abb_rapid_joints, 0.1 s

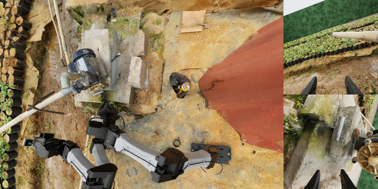R joints 72 126 115 -37 30 -60, 261 213 169, 66 40 -64, 56 31 77, 36. L joints 71 42 22 20 -17 17, 53 622 262, 2 100 0, 95 -2 -30, 49. Camera 303 -201 883, 1 30 -95, 0 -95 -30
T_ROB_R: MoveAbsJ [71.8,126.3,115.3,-36.5,29.9,-60.1], vmax, fine, tool0;
T_ROB_R: g_MoveTo 36.0;
T_ROB_L: MoveAbsJ [71.5,42.4,22.2,19.9,-17.0,16.9], vmax, fine, tool0;
T_ROB_L: g_MoveTo 49.4;

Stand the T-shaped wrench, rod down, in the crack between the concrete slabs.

T_ROB_R: MoveAbsJ [72.6,126.0,116.2,-34.6,30.0,-60.6], vmax, fine, tool0;
T_ROB_R: g_MoveTo 36.2;
T_ROB_L: g_MoveTo 50.5;
